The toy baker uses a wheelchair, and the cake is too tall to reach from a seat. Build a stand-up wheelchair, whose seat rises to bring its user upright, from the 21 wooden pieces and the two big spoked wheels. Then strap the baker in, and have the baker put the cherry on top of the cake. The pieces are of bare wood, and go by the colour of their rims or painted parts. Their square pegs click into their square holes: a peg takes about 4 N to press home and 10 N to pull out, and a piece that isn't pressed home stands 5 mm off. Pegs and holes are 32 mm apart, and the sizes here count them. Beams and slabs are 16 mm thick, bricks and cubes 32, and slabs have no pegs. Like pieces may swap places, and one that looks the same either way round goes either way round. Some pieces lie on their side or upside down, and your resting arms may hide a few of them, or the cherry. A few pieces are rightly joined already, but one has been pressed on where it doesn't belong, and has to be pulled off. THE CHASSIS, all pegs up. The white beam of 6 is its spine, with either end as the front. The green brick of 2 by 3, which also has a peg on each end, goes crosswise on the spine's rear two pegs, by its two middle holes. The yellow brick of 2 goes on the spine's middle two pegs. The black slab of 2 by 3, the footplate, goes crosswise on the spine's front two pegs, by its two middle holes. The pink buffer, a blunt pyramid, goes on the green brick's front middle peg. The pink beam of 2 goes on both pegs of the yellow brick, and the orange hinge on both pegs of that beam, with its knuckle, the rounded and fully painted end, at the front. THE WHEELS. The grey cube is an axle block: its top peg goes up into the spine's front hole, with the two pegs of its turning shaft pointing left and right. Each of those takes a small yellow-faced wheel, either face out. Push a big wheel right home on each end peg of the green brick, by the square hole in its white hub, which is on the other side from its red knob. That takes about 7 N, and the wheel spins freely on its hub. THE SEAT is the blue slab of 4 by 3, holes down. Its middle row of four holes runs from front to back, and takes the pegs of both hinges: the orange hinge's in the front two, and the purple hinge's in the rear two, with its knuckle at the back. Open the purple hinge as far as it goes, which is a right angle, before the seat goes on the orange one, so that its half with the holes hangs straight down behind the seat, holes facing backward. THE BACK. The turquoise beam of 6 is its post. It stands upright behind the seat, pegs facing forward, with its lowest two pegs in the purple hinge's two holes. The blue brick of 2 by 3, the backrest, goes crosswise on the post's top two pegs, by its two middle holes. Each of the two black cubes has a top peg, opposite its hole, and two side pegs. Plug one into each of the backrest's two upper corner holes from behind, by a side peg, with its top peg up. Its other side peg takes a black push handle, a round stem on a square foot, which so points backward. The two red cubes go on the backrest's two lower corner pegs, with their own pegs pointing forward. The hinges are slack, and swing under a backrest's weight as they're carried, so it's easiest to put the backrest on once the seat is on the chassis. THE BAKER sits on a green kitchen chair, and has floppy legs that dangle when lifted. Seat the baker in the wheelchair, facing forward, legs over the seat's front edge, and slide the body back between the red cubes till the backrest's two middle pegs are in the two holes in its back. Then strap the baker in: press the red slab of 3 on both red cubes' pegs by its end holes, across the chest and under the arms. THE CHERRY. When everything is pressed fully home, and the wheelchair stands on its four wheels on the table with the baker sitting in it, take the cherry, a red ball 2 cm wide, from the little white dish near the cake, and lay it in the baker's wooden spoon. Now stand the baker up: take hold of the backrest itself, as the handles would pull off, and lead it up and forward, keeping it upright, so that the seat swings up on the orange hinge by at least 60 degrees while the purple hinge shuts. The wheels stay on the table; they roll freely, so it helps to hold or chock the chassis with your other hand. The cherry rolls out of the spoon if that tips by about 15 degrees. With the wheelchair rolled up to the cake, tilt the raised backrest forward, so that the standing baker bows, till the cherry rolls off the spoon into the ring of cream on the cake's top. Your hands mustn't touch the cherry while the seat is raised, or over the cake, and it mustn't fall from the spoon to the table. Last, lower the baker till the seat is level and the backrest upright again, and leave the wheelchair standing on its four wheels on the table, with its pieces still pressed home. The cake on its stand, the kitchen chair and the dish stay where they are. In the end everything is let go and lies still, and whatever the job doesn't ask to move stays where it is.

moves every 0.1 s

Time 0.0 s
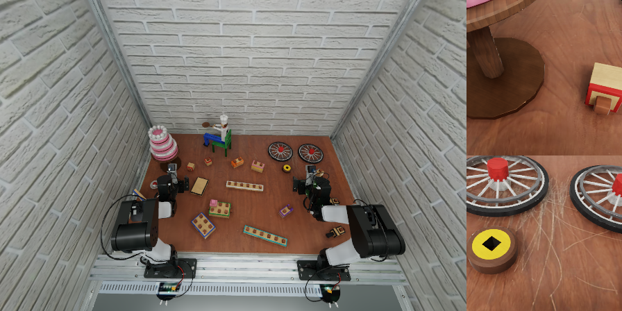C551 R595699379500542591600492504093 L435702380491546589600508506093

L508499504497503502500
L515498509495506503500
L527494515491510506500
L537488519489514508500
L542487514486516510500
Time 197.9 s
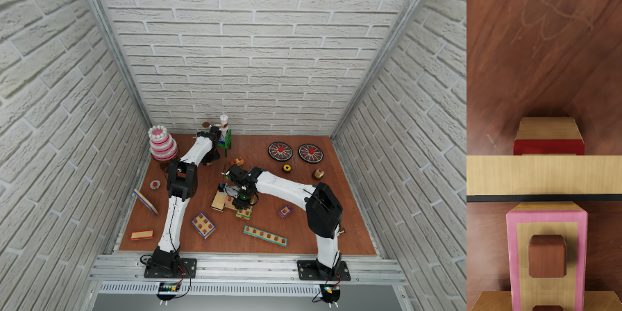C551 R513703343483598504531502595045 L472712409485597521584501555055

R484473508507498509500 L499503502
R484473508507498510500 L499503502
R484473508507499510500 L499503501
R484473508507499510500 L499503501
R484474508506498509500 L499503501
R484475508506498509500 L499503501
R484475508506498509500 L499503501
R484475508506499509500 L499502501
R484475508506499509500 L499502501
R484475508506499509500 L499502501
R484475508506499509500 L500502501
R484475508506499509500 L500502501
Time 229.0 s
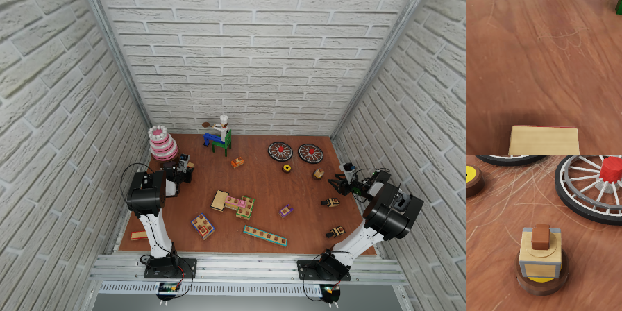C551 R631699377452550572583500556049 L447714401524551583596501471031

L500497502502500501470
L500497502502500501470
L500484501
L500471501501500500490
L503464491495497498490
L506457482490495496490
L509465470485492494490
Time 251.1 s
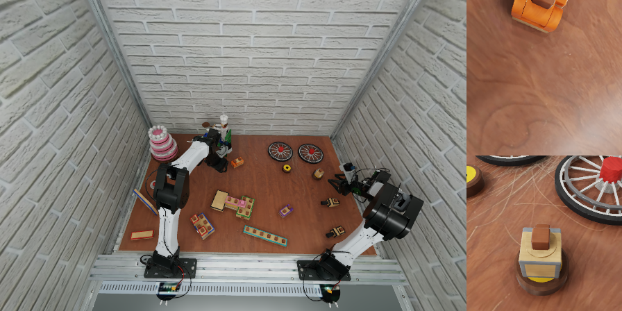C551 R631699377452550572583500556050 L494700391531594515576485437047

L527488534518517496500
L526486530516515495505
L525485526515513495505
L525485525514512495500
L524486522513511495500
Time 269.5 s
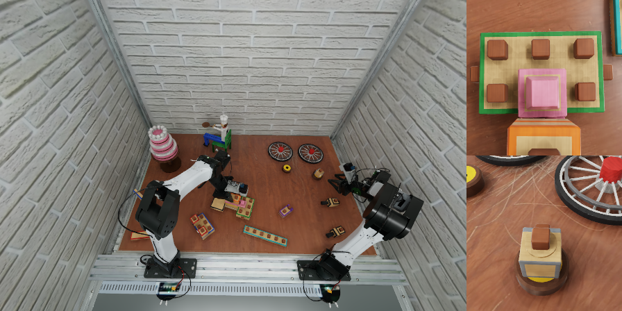C551 R631699377452550572583500556050 L508695346548587485467502406031

L497506500
L497506500
L497505500
L497505500
L497505500
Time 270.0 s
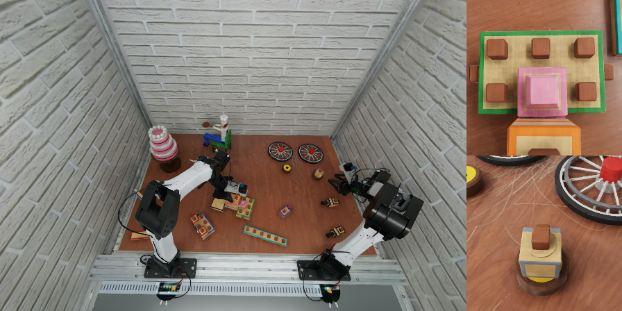C551 R631699377452550572583500556050 L507695346548586485467502405031

L497505500
L497505500
L497505500
L497505500
L497505500
L497505500
L497505500
L497504501
L497504502
L497504502
L498503503
L498503504
L498503505
L498502505
L498502505
L498502505
L498503505
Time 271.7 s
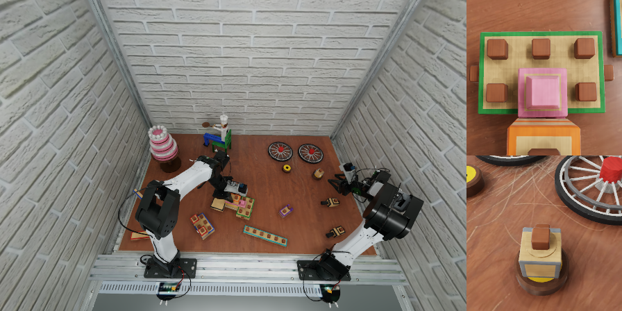C551 R631699377452550572583500556050 L507695346549586485468502405031

L498502506
L498503505
L498502505
L498502505
L498503505
L498503505
L498503504
L498503504
L498503504
L498503505
L498503504
L497502505
L496502505
L495501506
L495501506
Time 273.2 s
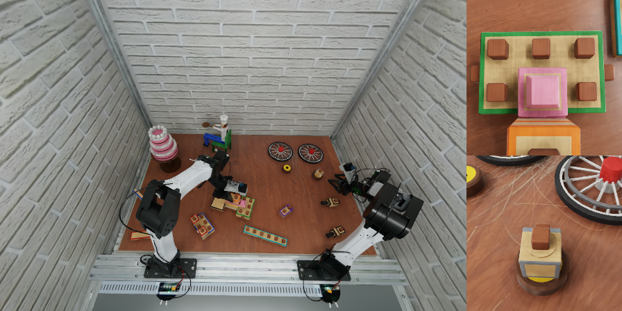C551 R631699377452550572583500556050 L507695346549586484468501405031

L494501506
L494500506502499502490
L495500506502499502490
L495500506502499502490
L496498505
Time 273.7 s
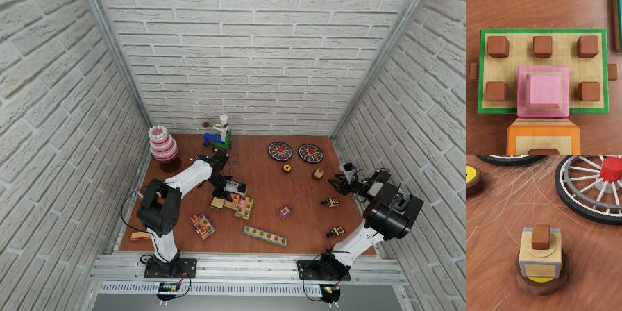C551 R631699377452550572583500556050 L507696347548586484467501406031

L497496504
L497496504
L497496504
L497496504
L497496504
L497496504
L497496504
L498496504
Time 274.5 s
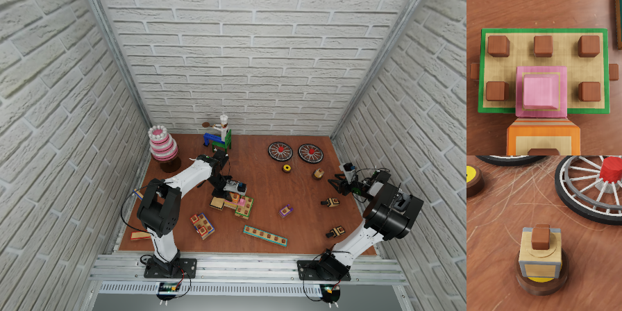C551 R631699377452550572583500556050 L506696348548586485467502405031

L498497503
L500497501
L501497499
L501497499
L501497499
L501497499
L501497499
L501497499
L501497499
L501497499
L501497499
L501497499
L501497499
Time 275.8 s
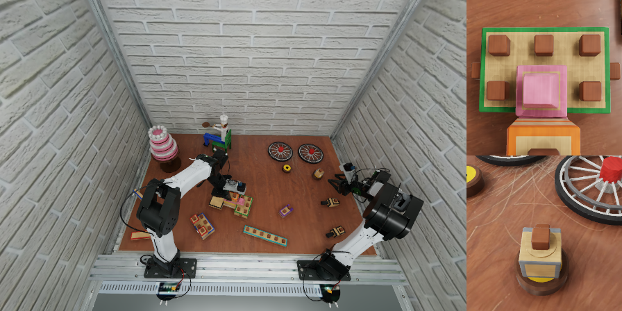C551 R631699377452550572583500556050 L505696348547587486468502405031

L502498499
L502498499
L502498499
L502498499
L499504500498500500490
L497510501497501501490
L494515499496500503490
L492519498496500505490
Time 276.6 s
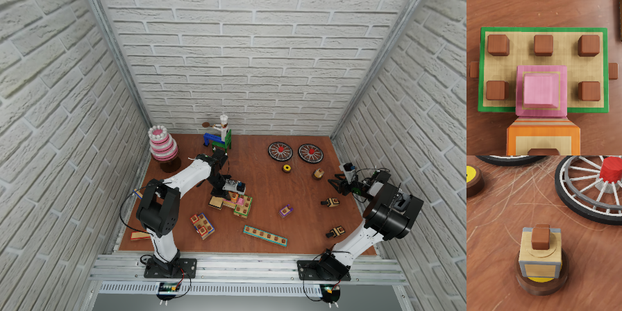C551 R631699377452550572583500556050 L505696348546588486468502405031

L489525496494500507490
L486530494493500509490
L486529493493500509490
L484532491492500510490
L482534490492500512490
L480537489491500513490
L479538489491500513490
L478540488491500514490
L476542487490500516490
L474544486490500517490
L473545485489500518490
L473545485490500518490
L473545485490500517490
L473545485490500517490
L473545485490500517490
L473545485490500517490
L473545485490500518490
L473545485490500518490
L473545485490500517490
L473545485490500517490
L473545485490500517490
L473545485490500517490
L473545485490500517490
L471547486490500519490
L469549486490500520490
L470549489489500520490
L471548492488500520490
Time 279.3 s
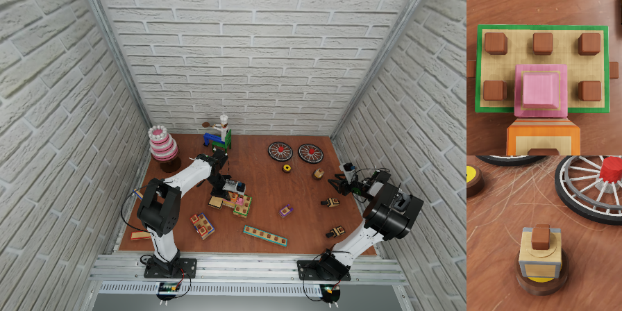C551 R631699377452550572583500556050 L505697349545588486468501405031

L471548489489500522490
L471547487492501523490
L469548484495501521490
L468549482496501520490
L466550483495500518490
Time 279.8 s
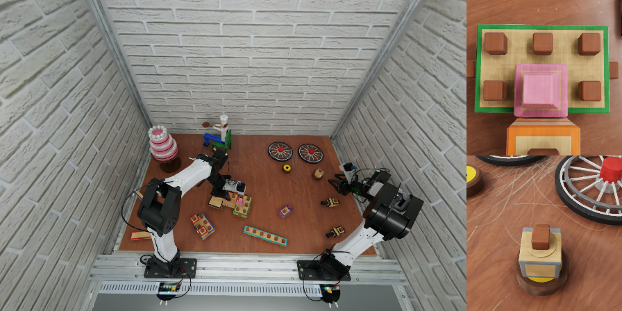C551 R631699377452550572583500556050 L505697348546588486468502405031

L466550484492500517490
L468550486489500517490
L469550489486500518490
L469549489487500518490
L471548490488500521490
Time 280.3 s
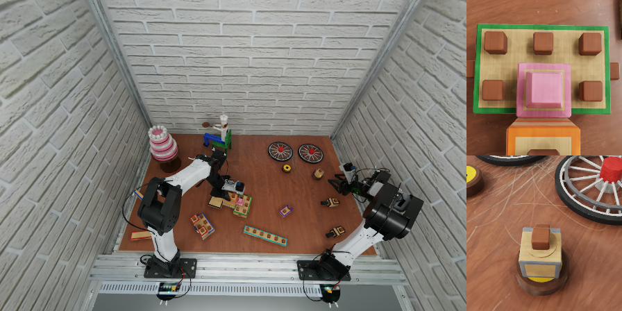C551 R631699377452550572583500556050 L504698349548586484468500405031

L472545491490501523490
L471545488492501523490
L469545485494501522490
L469546485495501521490
L468546486495501521490
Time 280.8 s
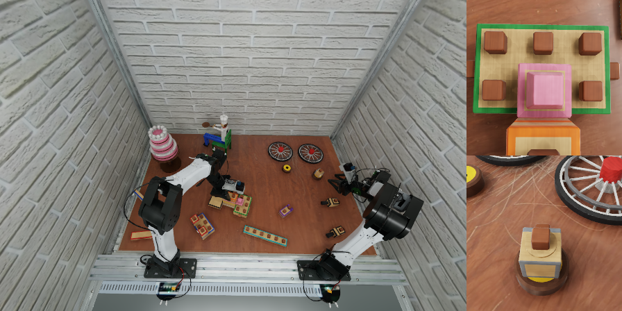C551 R631699377452550572583500556050 L504698349547587483468499405031

L469545486494501522490
L469545486494501522490
L469545486493501522490
L469545486494501522490
L469545486494501522490
L469545486493501522490
L476536490495500517490
L484526493497500512490
L490518495498501508490
L496509497500501504490
L499504499500501502490
L502500500501501499490
L502500500501500500523
L502500500501500500523
L501500500501501500520
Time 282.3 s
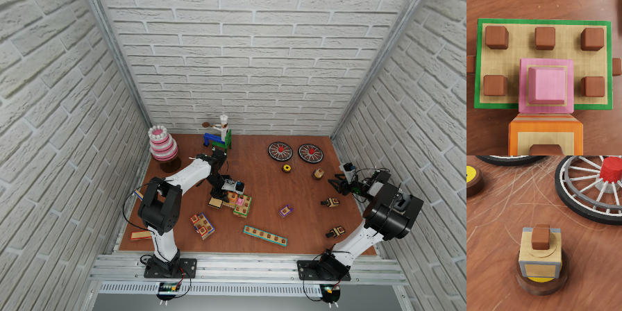C551 R631699377452550572583500556050 L504698349546587485469500405052

L503500500
L504500499
L504500498
R492507510500502501500 L504502498502501504500
R484513521500504501500 L504504498504501510500
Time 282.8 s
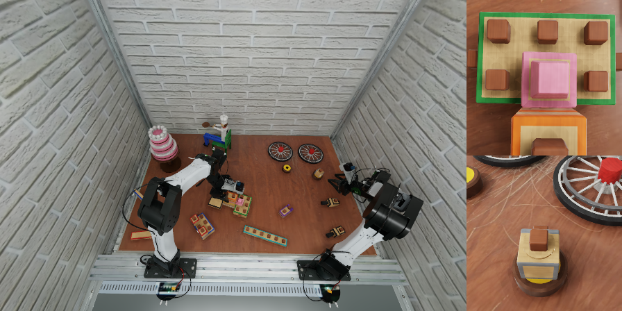C551 R630700378452550572583500556050 L503698350543589486469501405053

R483516523500504501500 L504503498504501511500
R486516524500504500500 L505503497504501514500
R494515523500505500500 L502506496504500518500
R496515521500504499500 L501508495505499521500
R495515519500503499500 L500512494505499523500
